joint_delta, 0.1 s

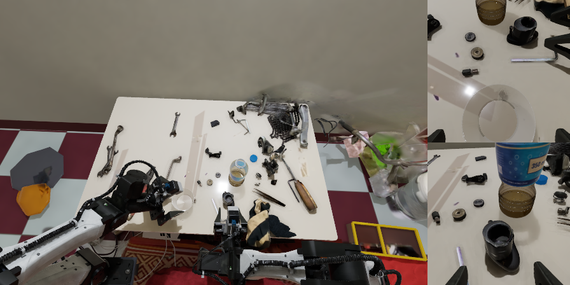R joints 87 129 74 -25 71 81, 182 -9 46, 95 0 -31, -1 -100 -3, 60. L joints -32 72 25 0 28 26, 214 171 83, 26 -72 -65, -94 -35 1, 94. Camera 20 47 823, 49 0 -87, 1 -100 1

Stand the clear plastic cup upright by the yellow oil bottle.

R504507502479523499499
